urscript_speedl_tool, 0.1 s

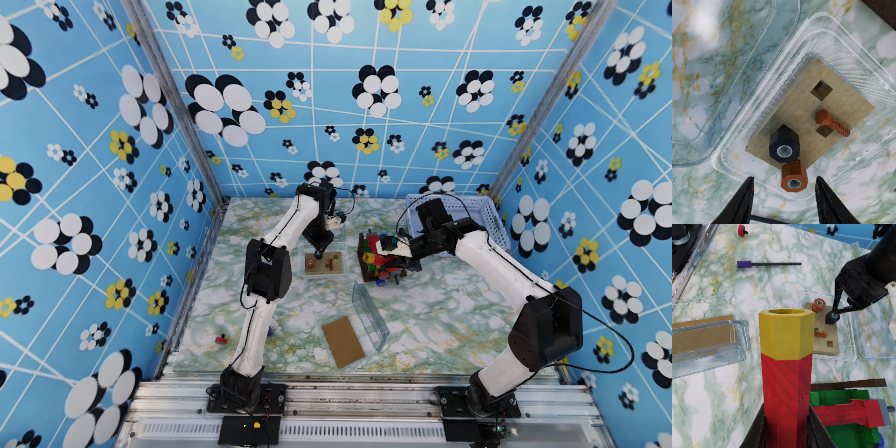R 135 685 430, -75 66 4, -11 -19 97, 26. L -64 788 555, -1 100 1, 64 1 -76, 41. Camera 896, 0 77 64, 100 0 0

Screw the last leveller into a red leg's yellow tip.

speedl(in_tool([0.000, 0.000, 0.000, 0.00, 0.00, 0.00]), a=5) # right
rq_move(255) # right
speedl(in_tool([-0.004, 0.002, 0.070, -0.01, -0.03, 0.00]), a=5) # left
rq_move(144) # left
